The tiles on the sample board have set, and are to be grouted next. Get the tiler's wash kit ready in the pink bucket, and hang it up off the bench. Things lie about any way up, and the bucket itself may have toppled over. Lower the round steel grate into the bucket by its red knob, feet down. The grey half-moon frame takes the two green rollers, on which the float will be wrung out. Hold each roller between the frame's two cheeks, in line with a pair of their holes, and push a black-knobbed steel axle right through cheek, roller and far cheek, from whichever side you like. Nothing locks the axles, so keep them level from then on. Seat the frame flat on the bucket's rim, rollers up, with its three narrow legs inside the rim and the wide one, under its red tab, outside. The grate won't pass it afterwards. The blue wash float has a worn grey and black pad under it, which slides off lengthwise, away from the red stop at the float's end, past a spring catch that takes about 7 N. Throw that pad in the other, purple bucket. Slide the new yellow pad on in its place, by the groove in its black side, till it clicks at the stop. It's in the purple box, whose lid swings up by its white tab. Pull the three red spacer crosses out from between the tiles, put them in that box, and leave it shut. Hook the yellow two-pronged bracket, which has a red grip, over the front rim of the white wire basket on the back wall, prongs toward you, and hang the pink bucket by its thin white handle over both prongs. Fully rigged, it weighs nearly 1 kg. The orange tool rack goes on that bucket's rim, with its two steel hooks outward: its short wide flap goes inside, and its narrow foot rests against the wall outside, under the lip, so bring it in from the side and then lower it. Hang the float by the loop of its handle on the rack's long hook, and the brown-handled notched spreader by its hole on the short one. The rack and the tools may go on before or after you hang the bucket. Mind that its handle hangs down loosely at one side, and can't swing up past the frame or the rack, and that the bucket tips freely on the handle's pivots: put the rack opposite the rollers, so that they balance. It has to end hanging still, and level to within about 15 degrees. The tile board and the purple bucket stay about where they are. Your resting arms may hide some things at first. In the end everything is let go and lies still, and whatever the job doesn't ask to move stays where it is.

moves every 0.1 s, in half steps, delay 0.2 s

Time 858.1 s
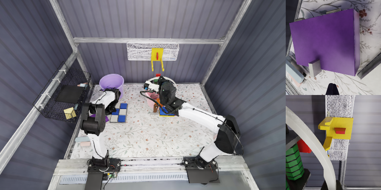C550 R530628397497501600499400501008 L427698364448585490572550547000

R496486515
R496486512
R497484508
R498482506
R498482506
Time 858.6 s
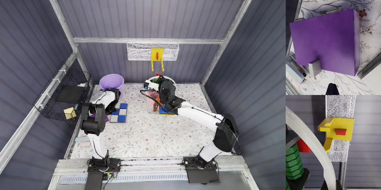C550 R530628399497501600499400501008 L427698364448585490572550547000

R498482506
R498482506
R498482506
R498482506
R499482504
R500488503
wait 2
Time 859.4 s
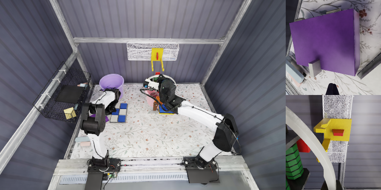C550 R529626399497500600500400500008 L427698364448585490572550547000

hold
hold
hold
hold
hold
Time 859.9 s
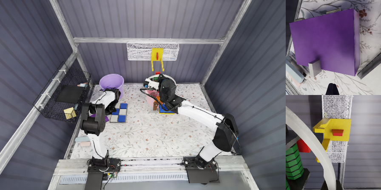C550 R529626399496500600499400500008 L427698364448585490572550547000

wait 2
R500500503
R499500504500500497493
R499498512
R496496518501498498493
R497494523
R496494525502496501493
R495492526
R493492525502494501493
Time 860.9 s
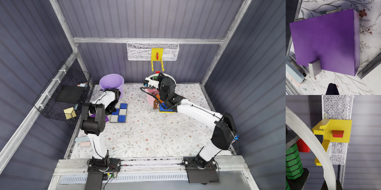C550 R529626403496500600499400500008 L427698364448585490572550547000

R491490524502494501493
R491492524502494501493
R491492524502494501493
R493490525502494501493
R493490525503494502493
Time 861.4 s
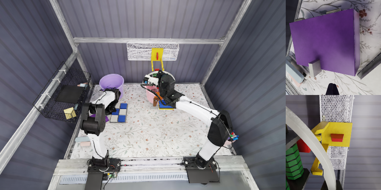C550 R528625408494500600499400500008 L427698364448585490572550547000

R494488523503494502493
R495488516
R496488512
R494486511
R495486509
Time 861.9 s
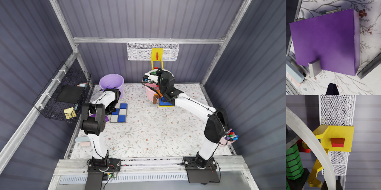C550 R528625414491500600499400500008 L427698364448585490572550547000

R497486508
R498486506
R499492504502498501493
R499498504
hold
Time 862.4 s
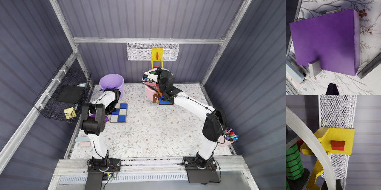C550 R527625416490501600499400500008 L427698364448585490572550547000

R500496500
R501494498
R500492497
R501492498
R501492498
R501492498
R501492498
R501492498
R501492498
R501492498
R501492498
R501492498
R501490498
R503488500
R502486501
R501486506
R501484511
R502482514
R499486517
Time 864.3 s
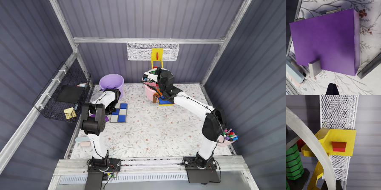C550 R527625417490501599498400501008 L427698364448585490572550547000

R499490517
R498494519
R496496518
R496496518
R496494518
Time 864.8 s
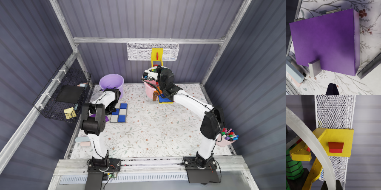C550 R527624420490500600499400500008 L427698364448585490572550547000

R498492519
R498492519
R498490519
R498490519
R498490519
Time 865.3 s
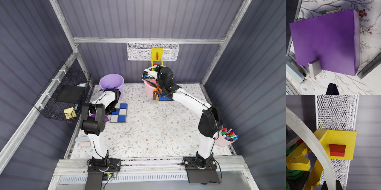C550 R527624423490501600499400501008 L427698364448585490572550547000

R496490518
R498492516
R498492516
R499492512
R498492509
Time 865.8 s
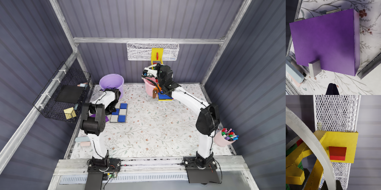C550 R527624426490501600499400501008 L427698364448585490572550547000

R498494506
R499496504
R498494503
R498492503
R500492503
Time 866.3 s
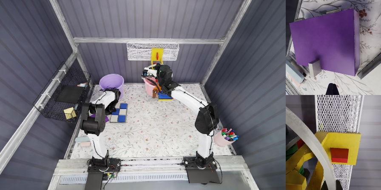C550 R526625428490501599498400501008 L427698364448585490572550547000

R499492502
R499490502
R500490503
R499490502
R499490502
R500490503
R500490503
R499490502
R499490502
R499490502
R500492503
R500492503
R499496502
R502496501
R502500501
R502504501
R500508500
R500512500
R500516500
R500520500
R498538503498500499493
R498552503495500496493
R496564505492500494493
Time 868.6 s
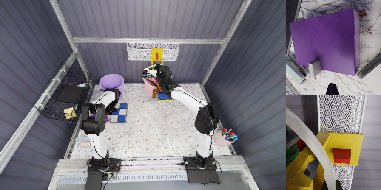C550 R526627428490502599498400501008 L427698364448585490572550547000

R495574506488500493493
R495580506488500493493
R498594506483500489493
R496608505480500487493
R496622505475500483493
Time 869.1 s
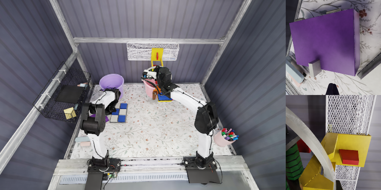C550 R526630428489503599497400502008 L427698364448585490572550547000

R498632506470500479493
R498644506466500478493
R498650506463500476493
R496650505463500476493
R498650506464500474493
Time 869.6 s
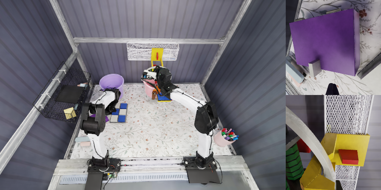C550 R526630428489500599499400500008 L427698364448585490572550547000

R498650506464500474493
R498650506464500474493
R498650506463500473493
R498650506463500473493
R498650506463500473493
